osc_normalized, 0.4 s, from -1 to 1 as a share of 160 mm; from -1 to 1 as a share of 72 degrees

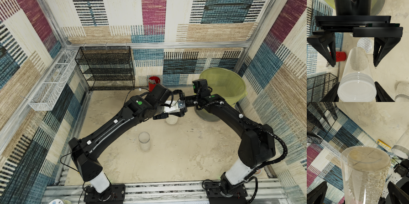R 362 -31 265, 12 93 -36, -78 -13 -61, 94. L 319 1 304, 60 -34 -73, -79 -11 -60, 55. Camera -120 56 885, 63 -1 -78, -3 -100 -1

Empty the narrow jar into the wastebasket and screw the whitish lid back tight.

[0.009, 0.061, -0.025, 0.000, 0.000, 0.000, -1.00, 0.005, 0.008, -0.010, 0.005, -0.002, -0.002, 0.70]
